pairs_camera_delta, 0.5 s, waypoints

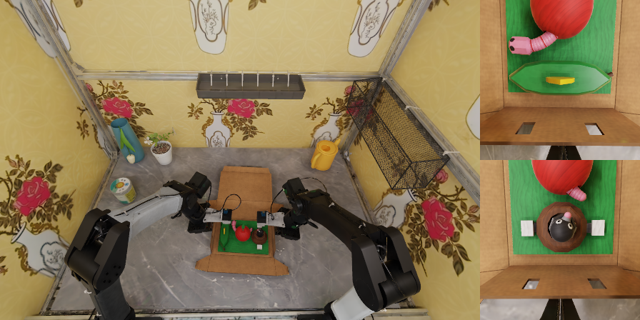R 135 259 816, -35 61 71, 7 -74 67, 0. L -110 246 823, 33 65 69, -5 74 -67, 0. Camera 845, 1 -66 -75

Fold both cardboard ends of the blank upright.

R: position x=+3 y=-19 z=-22 rotation rx=+0.5 ry=-1.9 rz=+0.6 | L: position x=-1 y=-18 z=-23 rotation rx=+0.2 ry=+1.4 rz=-0.4
